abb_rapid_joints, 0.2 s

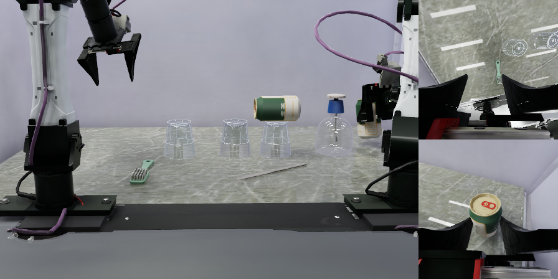R joints -26 117 56 45 -40 -13, 498 -426 85, 94 28 -21, 29 -96 5, 65. L joints -3 92 91 -61 10 3, 355 268 210, 44 -17 -88, -16 -98 11, 86. Camera -705 46 303, 97 -1 -23, -1 -100 0
T_ROB_R: MoveAbsJ [-26.1,116.7,55.6,45.5,-40.5,-13.0], vmax, fine, tool0;
T_ROB_R: g_MoveTo 64.8;
T_ROB_L: MoveAbsJ [-2.6,92.3,90.7,-61.3,9.5,3.1], vmax, fine, tool0;
T_ROB_L: g_MoveTo 86.2;

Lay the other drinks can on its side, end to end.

T_ROB_R: MoveAbsJ [-22.2,112.7,63.2,39.0,-38.3,-20.2], vmax, fine, tool0;
T_ROB_R: g_MoveTo 49.0;
T_ROB_L: g_MoveTo 86.4;
